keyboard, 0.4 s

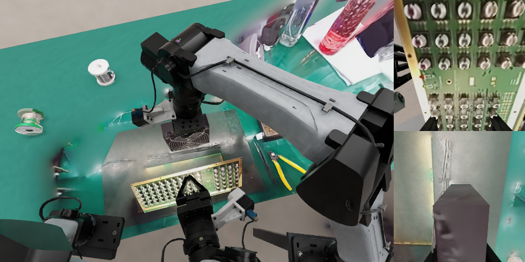R -54 449 211, -16 99 -5, -22 1 97, 44. L -33 456 59, -21 51 83, 10 86 -50, 55. Camera 563, -4 91 41, 100 4 0

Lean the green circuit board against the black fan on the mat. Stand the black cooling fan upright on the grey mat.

R> d7 r18 w2 e1 l1 z35 L> x41
